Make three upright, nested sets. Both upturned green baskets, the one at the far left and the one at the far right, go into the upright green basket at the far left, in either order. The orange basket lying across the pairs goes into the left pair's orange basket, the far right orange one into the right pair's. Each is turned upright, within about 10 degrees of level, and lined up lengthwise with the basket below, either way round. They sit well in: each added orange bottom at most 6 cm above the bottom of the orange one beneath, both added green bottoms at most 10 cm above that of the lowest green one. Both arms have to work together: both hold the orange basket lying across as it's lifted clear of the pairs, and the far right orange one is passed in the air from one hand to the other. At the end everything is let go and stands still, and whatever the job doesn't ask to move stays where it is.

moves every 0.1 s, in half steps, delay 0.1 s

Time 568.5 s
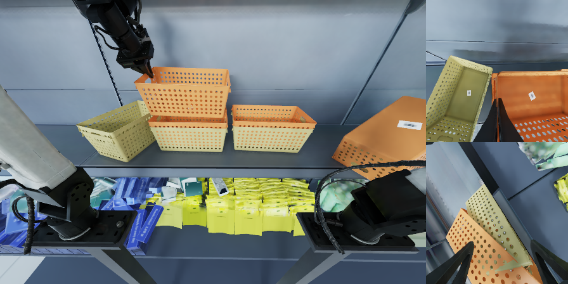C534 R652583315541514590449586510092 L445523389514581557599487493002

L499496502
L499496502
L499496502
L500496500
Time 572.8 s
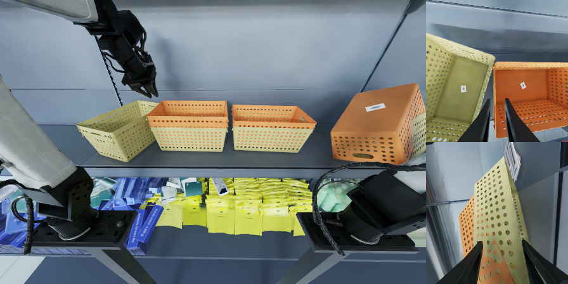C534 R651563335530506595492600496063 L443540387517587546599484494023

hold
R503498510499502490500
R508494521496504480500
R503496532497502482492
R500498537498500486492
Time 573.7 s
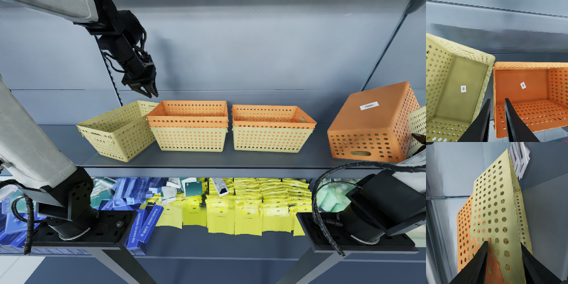C534 R651562343530505595499600495038 L443540387517587546599484494023

R493480533499506504477
R488478539497508505483
R485480544498510509482
R487490543498514513487
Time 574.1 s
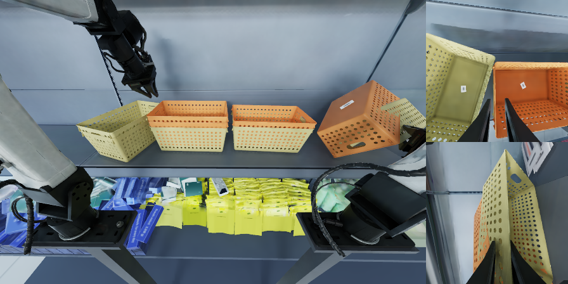C534 R647553351527500596504600499017 L443540387517587546599484494023

R488500547495516518489
R488512547492516523494
R488522553483514521494
R486528560476512517500
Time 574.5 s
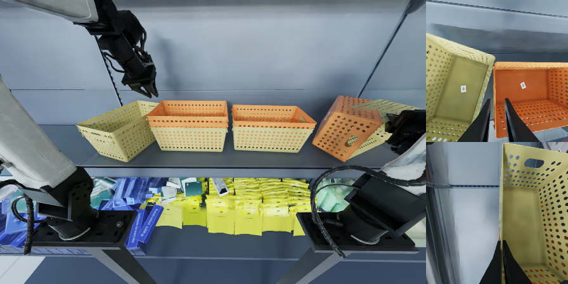C534 R641548361528499596503600500002 L443540387517587546599484494023

R487530556467510507500
R489532549461506503500
R493526535462506496500
R496522530462504490499
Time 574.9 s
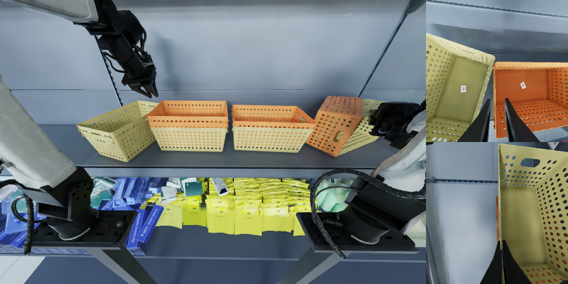C534 R637548369529509595505599489002 L443540387517587546599484494023

R496512524471502492499
R499502517479502491499
R504500507486502496499
R507498502491502496499
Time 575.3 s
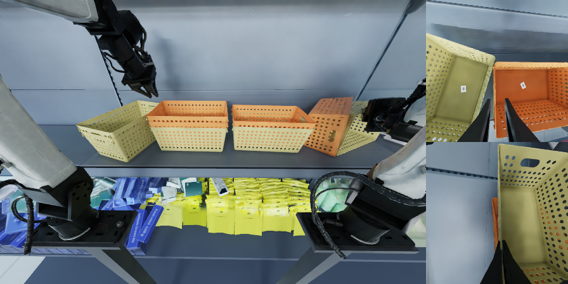C534 R636549374530518594509597478002 L443540387517587546599484494023

R506498500493502498499
R506498498
R506496498
R506496498
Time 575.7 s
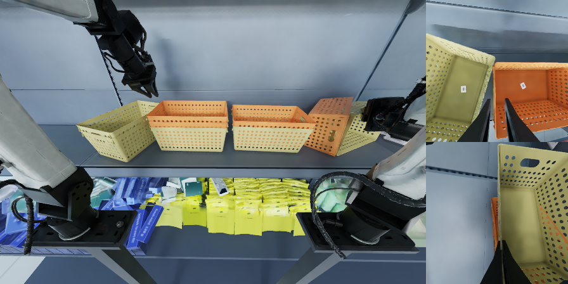C534 R635549374530519593510597477002 L443539388517587546599484494023

R506496500
R506496500
R506496500
R504496499
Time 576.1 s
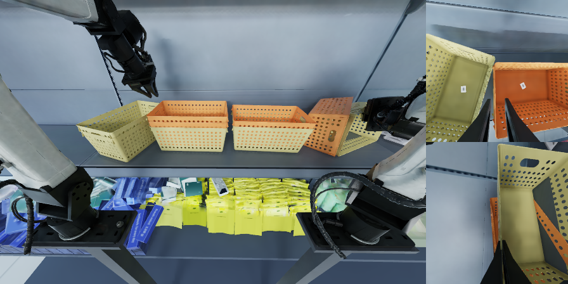C534 R636549374530522593510596474002 L443539388517587546599484494023

R504496499
R504496499
R504496499
R502496499
R502496501
R502496501
R502496499
R502496499
R501496502
R501496502
R497498490499498504499
R495498481497496511499
R493492462496492514499
R493488448496488516499
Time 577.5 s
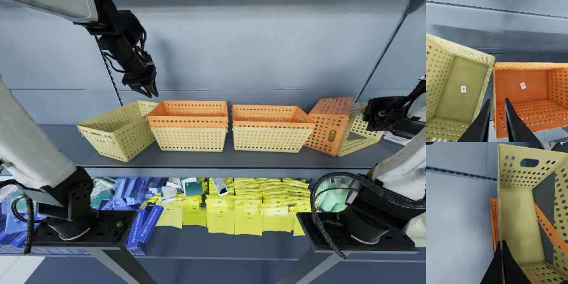C534 R637549371531524592508596472002 L443539388517587546599484494023

R493484433499486517499
R488480429501482516499
R487476418502480516499
R485474411504478513499
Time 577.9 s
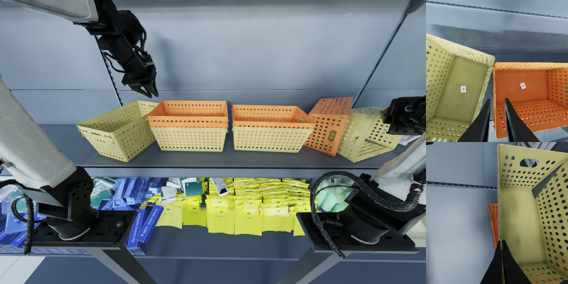C534 R640546360533527591502596471002 L443539388517587546599484494023

R481472412503476512499
R474470418503474510499
R453452438499466496499
R433432455498460484499
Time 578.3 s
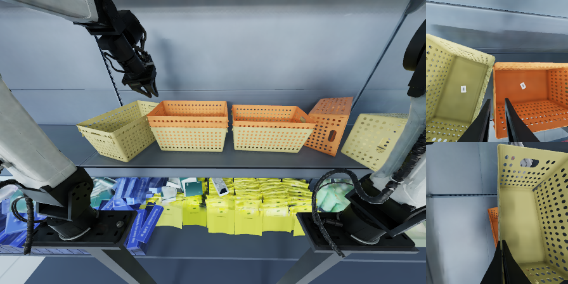C534 R645543342533531589497595468002 L443539388517587546599484494023

R407412479489450462499
R391402491483444447499
R376406508470438425499
R365414516465436412499
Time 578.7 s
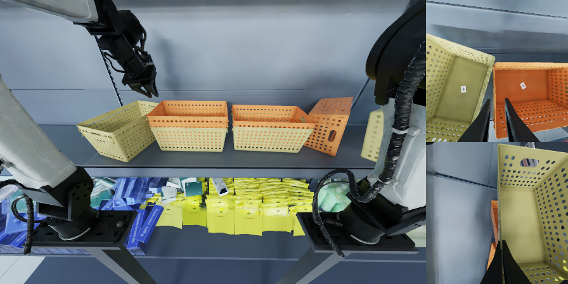C534 R638530337527536589523588458002 L443539388517587546599484494023

R362434521458434404499
R366450519453434401499
R377468514456434402499
R386480508456434402499
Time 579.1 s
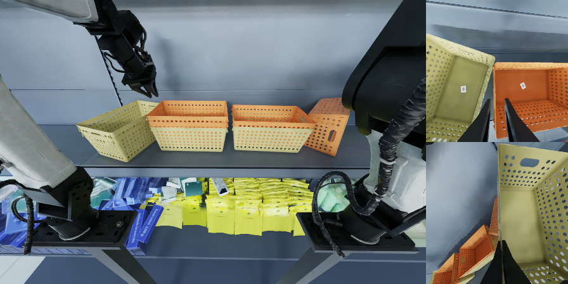C534 R618516340520544587574552457002 L443539388517587546599484494023

R385492506463428407499 L504500499500504500500
R385494506468422411499 L507498496502508501500
R391500504475416420499 L534488480508528506500
R395504505480414429499 L557476465513546511500
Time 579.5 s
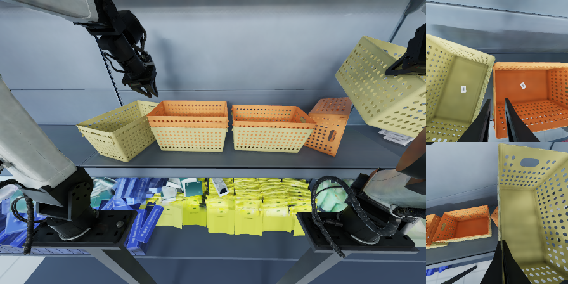C534 R595514342506555583600499493002 L444540387517587546599485493023

R403506503486410435499 L597454439527574513500
R404508505492408442499 L624428419537592514500
R408508505498404451499 L640414406548604513505
R408512512500400456499 L645412404551608512505
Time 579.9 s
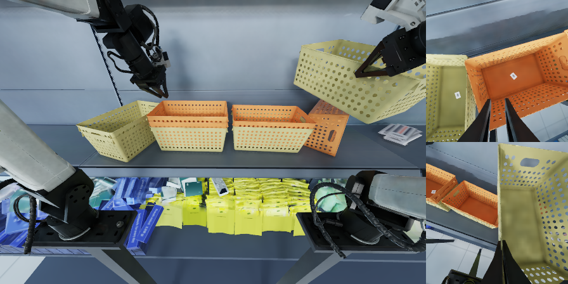C534 R581515341489562578590473534002 L458536379527585546591493460024

R409516516502396464499 L643422405553608512508
R405516517506392471499 L643430405555608511506
R405516519509392481499 L643432405557608509508
R404514519511390488499 L643430405558608506506
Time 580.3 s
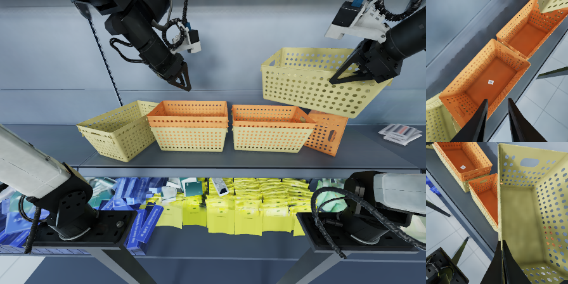C534 R570520343468570564555459573002 L482526363547576544556513418033

R413510516510408497499 L644436415554602507508
R427504513509426504499 L648438427550596507505
R445496503507452510499 L640446460537576506500
R458484498508468514499 L624462483526560505500
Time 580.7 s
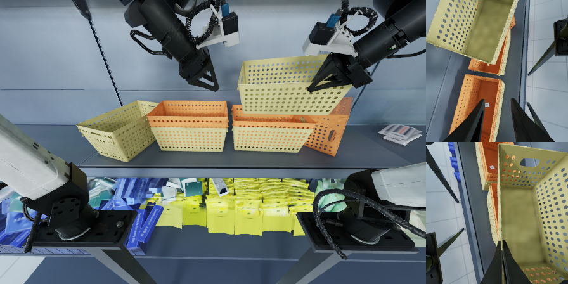C534 R562525347452574547519457588002 L504521350562572532508535407041

R465482495505478517499 L580470496517538501500
R467484495501484518499 L544474494510524499500
R467484495499486519499 L516474485506516498500
R467486495499488519499 L510472485503512497500
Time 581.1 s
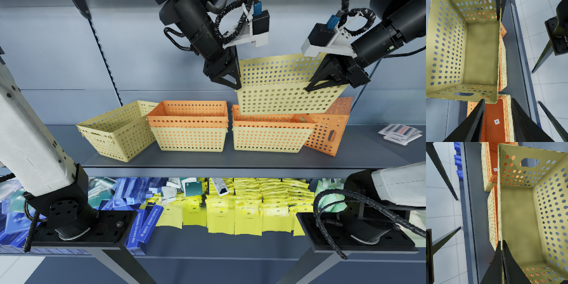C534 R561525347450574546512454588002 L517520351564571527491542410041

R470486496499488517499 L510478483501510498500
R476488494498490515499 L508484483499510498500
R482490497499494513499 L508484483499510498500
R488494495500496508499 L508484483499508498500
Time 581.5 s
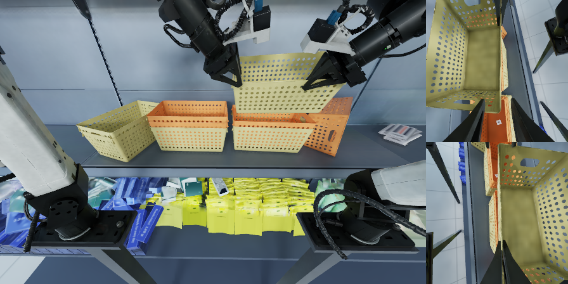C534 R558524347445571543511455589002 L517519351565571527490543410041

R493496496 L506486486499506498500
R497498497 L504492491
L501498496
hold
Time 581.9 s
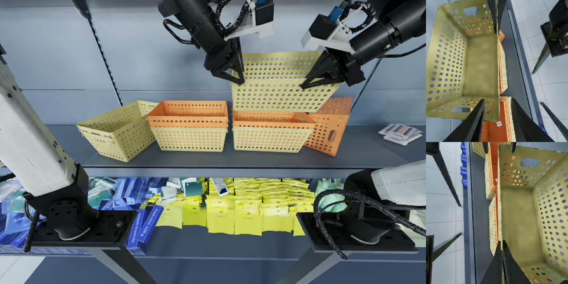C534 R557523347442570542511455589002 L518517349567570525488543411041

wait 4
L518498503501500496500
L533498505500498492500
L546512508500498494500
L554522514502498491500
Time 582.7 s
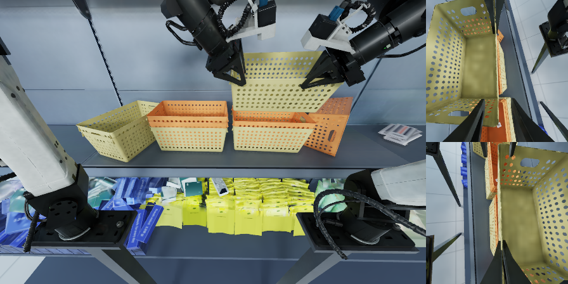C534 R557523347442569542511455589002 L521519348566571523486542410041

L544520517502496493489
L534518515500496494489
L520510513501494496489
L513504511501494496495
